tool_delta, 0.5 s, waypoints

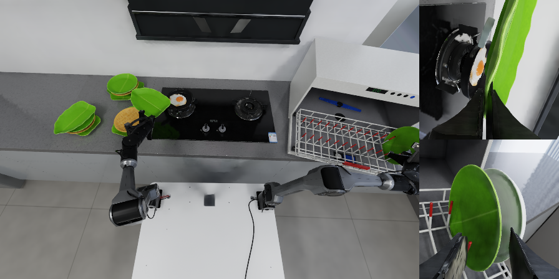R 835 638 283, 73 32 60, 68 -30 -67, 39. L -275 702 509, 17 37 91, -4 -92 38, 3. Camera 865, 1 88 48, 100 -1 0

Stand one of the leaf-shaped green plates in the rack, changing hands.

R526380489533493511501 L391522513498465514497
